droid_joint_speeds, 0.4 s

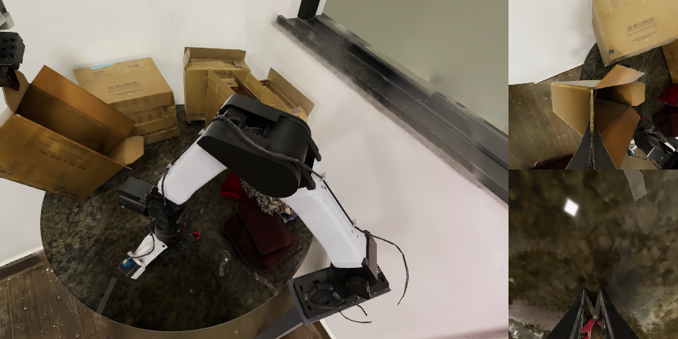R joints 53 135 75 -26 -9 -70, 211 22 14, -11 14 -98, 83 55 -1, 23. L joints -10 120 127 -78 -1 -5, 463 231 338, 32 -3 -95, -10 -100 0, 2. Camera -65 -1 673, 56 -33 -76, -32 -93 16

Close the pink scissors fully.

[0.00, 0.00, 0.00, 0.01, 0.01, 0.00, 0.91, 0.00, 0.00, 0.00, 0.00, 0.00, 0.00, 1.00]
